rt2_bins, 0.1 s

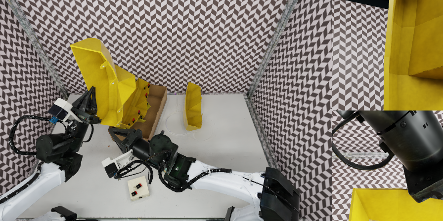R 219 109 358, 50 86 9, -6 -7 100, 14. L 298 166 468, 66 -38 65, -44 -89 -8, 3. Camera -117 -60 870, 64 1 -77, 0 -100 0

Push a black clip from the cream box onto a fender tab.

0 128 128 128 128 128 128 255 128 128 128 128 128 128 255
